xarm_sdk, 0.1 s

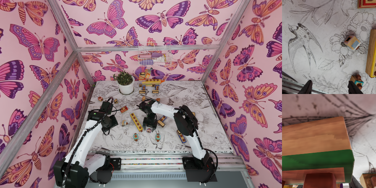R 223 8 27, -36 10 -93, -23 -97 -1, 53. L 212 265 146, 26 -4 -97, 47 -87 16, 48. Camera -121 59 908, 62 1 -79, -1 -100 -2
right.set_servo_cartesian([223.4, 8.3, 26.7, -179.2, 21.6, -13.0])
right.set_gripper_position(492)
left.set_servo_cartesian([212.3, 264.6, 145.8, 170.4, -11.6, 30.2])
left.set_gripper_position(452)

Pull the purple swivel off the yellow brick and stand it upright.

right.set_servo_cartesian([223.3, 7.8, 21.6, -180.0, 22.0, -13.4])
right.set_gripper_position(503)
left.set_servo_cartesian([212.6, 264.7, 145.7, 170.5, -11.6, 30.2])
left.set_gripper_position(464)
